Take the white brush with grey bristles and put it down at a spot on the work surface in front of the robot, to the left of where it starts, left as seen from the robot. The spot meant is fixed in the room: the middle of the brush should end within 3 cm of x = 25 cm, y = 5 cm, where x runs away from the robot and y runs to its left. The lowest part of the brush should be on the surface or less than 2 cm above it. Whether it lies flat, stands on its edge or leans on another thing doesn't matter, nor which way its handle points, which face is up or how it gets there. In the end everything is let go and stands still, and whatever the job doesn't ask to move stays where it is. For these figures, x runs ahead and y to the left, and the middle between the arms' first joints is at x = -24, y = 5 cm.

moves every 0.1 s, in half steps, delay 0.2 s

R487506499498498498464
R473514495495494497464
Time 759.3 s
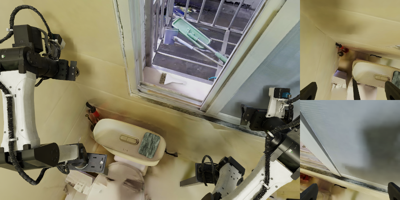C563 R595644320505554584600500494094 L422644355506587549599499489094

R448528494493490493481
R433536491492488489500
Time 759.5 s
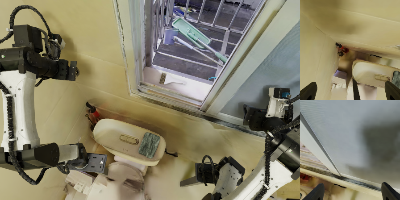C563 R595644320505555584600500495068 L422644355506587549599499489094

R433538493493492487500
R477518499498508490500
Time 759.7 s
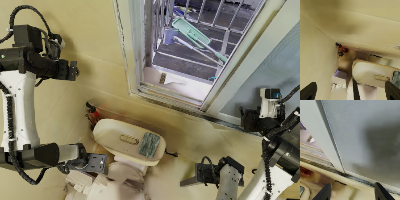C563 R588647320498558582600498504058 L422644355506587549599499489094

R490514512502516489500
R490514520503518487500
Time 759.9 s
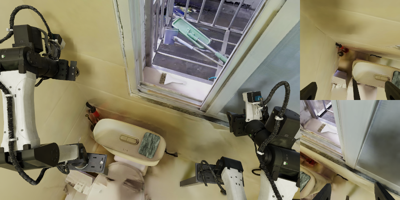C563 R578652318489562578598496517058 L422644355506587549599499489094

R456524523501504485500
R479512525504512491500
